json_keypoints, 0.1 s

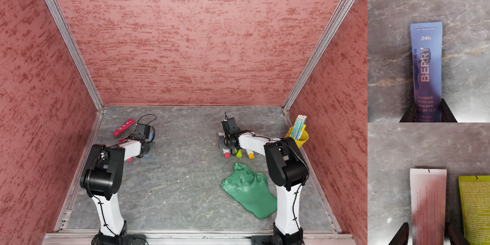R 469 -164 21, 49 2 -87, 4 -100 0, 48. L 430 252 20, 49 1 -87, 3 -100 0, 27. Camera -113 64 898, 64 0 -77, 0 -100 1
{"right": {"points": [410.7, -166.3, 125.6, 468.1, -130.6, 20.9, 470.6, -198.2, 21.0]}, "left": {"points": [371.5, 250.6, 124.5, 430.5, 228.7, 19.6, 429.0, 275.6, 19.5]}}

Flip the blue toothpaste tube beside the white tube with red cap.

{"right": {"points": [403.1, -168.5, 179.5, 467.3, -107.6, 85.5, 471.1, -202.1, 75.0]}, "left": {"points": [369.3, 253.3, 170.6, 435.2, 234.8, 71.6, 434.6, 254.7, 69.5]}}
